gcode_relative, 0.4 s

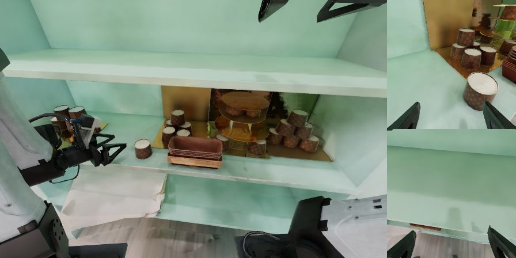R 194 -176 418, 83 -2 -55, -2 -100 2, 92. L 338 228 61, 70 -70 -17, -70 -71 3, 74. Camera -94 -4 402, 82 -6 -56, -6 -100 2

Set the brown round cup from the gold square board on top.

T2 G91 G1 X-5.5 Y-16.1 Z-3.2 A-0.3 B-0.7 C-4.6 S74.5
